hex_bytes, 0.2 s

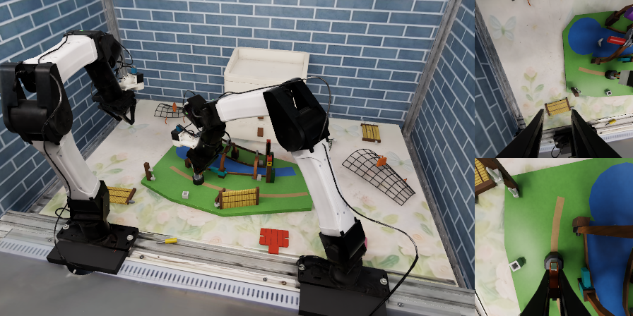R -114 636 761, -31 94 15, 50 2 87, 12. L -325 495 819, 12 97 22, 89 -1 -45, 41. Camera 704, 0 62 79, 100 0 0

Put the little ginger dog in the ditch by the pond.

82C7FC8127F580380CE658008008008008008008BE
